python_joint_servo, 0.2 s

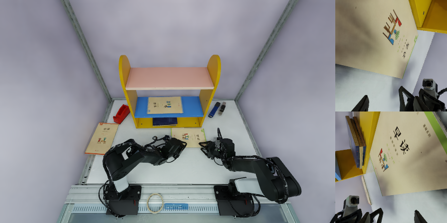R joints 9 78 9 33 -34 69, 262 -168 60, 58 65 -49, -34 -36 -87, 49. L joints -54 100 38 27 -3 -94, 259 -44 69, 52 -63 -57, 37 -44 82, 50. Camera -126 65 894, 64 -1 -77, 0 -100 1
right.servo_j([0.165, 1.353, 0.150, 0.577, -0.590, 1.212])
right.gripper.move(0.049)
left.servo_j([-0.947, 1.743, 0.669, 0.473, -0.048, -1.632])
left.gripper.move(0.050)

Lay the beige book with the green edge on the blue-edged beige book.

right.servo_j([0.172, 1.356, 0.142, 0.606, -0.581, 1.227])
right.gripper.move(0.050)
left.servo_j([-0.881, 1.740, 0.649, 0.483, 0.101, -1.521])
